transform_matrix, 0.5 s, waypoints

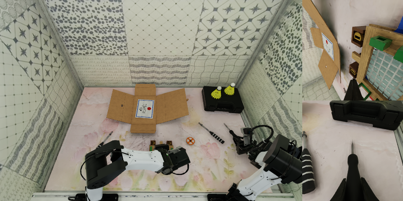R 313 -435 32, 86 19 -48, 22 -97 2, 23. L 240 7 75, 76 10 -65, -64 -10 -76, 0. Camera -109 49 882, 64 1 -77, 0 -100 0
right matrix: 0.465 0.224 0.856 0.313 0.124 -0.974 0.187 -0.435 0.876 0.019 -0.481 0.032; gripper: 0.023
left matrix: 0.141 -0.638 0.757 0.240 -0.990 -0.097 0.103 0.007 0.008 -0.764 -0.645 0.075; gripper: 0.000

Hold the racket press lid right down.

right matrix: 0.450 0.249 0.858 0.308 0.120 -0.968 0.219 -0.430 0.885 0.004 -0.465 0.018; gripper: 0.021
left matrix: 0.142 -0.638 0.757 0.239 -0.990 -0.097 0.103 0.007 0.008 -0.764 -0.645 0.075
